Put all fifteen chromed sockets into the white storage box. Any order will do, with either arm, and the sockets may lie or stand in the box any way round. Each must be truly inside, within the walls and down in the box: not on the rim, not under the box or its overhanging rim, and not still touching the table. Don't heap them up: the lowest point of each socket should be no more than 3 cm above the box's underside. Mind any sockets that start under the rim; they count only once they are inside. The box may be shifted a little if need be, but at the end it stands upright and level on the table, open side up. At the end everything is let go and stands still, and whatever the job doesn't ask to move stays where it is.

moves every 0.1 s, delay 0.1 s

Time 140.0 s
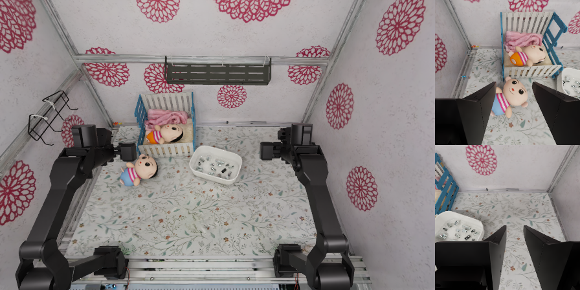C550 R560650370498564577600502500024 L408648368501563578600499500051

hold
hold
hold
hold
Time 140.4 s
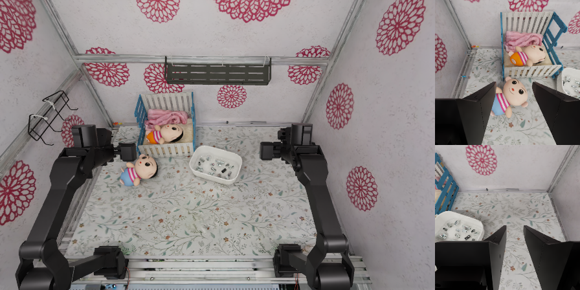C550 R560650370498564577600502500024 L408648368501563578600499500051

done
